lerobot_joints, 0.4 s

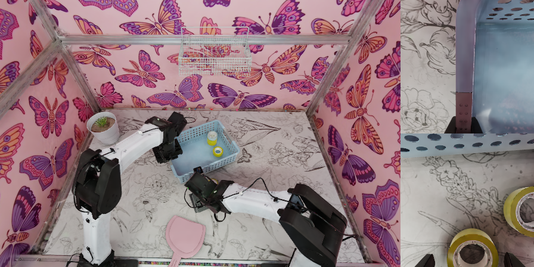R joints 55 102 58 -25 13 29, 247 -13 29, 38 17 -91, 40 -92 -1, 65. L joints -27 119 98 -63 -10 -53, 391 135 80, 18 9 -98, 45 -89 0, 12. Camera -52 -13 815, 62 2 -79, 2 -100 -1
{"right_j1.pos": 54.8, "right_j2.pos": 102.3, "right_j3.pos": 58.0, "right_j4.pos": -24.7, "right_j5.pos": 12.6, "right_j6.pos": 29.3, "right_grip.pos": 70, "left_j1.pos": -27.2, "left_j2.pos": 118.8, "left_j3.pos": 98.3, "left_j4.pos": -62.7, "left_j5.pos": -9.8, "left_j6.pos": -53.4, "left_grip.pos": 13}

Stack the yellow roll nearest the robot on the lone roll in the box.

{"right_j1.pos": 54.4, "right_j2.pos": 103.9, "right_j3.pos": 58.1, "right_j4.pos": -24.4, "right_j5.pos": 12.6, "right_j6.pos": 28.8, "right_grip.pos": 71, "left_j1.pos": -27.2, "left_j2.pos": 118.8, "left_j3.pos": 98.3, "left_j4.pos": -62.7, "left_j5.pos": -9.8, "left_j6.pos": -53.4, "left_grip.pos": 0}
